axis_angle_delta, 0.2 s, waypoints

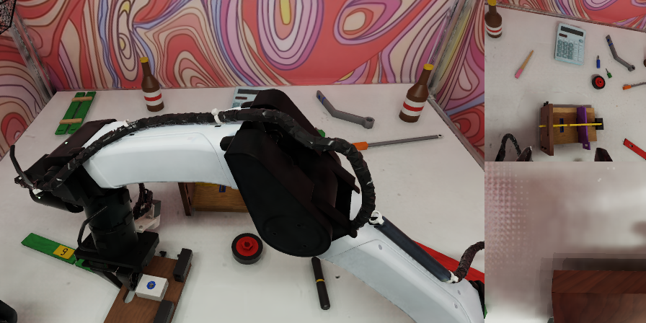R 113 162 14, -20 4 -98, -20 -98 0, 11. L 299 166 422, 66 -35 -67, -12 -92 36, 41. Camera -127 -34 495, 74 2 -68, 0 -100 -3

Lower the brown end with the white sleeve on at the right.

right position: 0.6 -0.8 5.3; rotation: 0.87 -0.07 -0.48 1.0; gripper: 0.0
left position: 0.0 0.0 0.0; gripper: 4.2
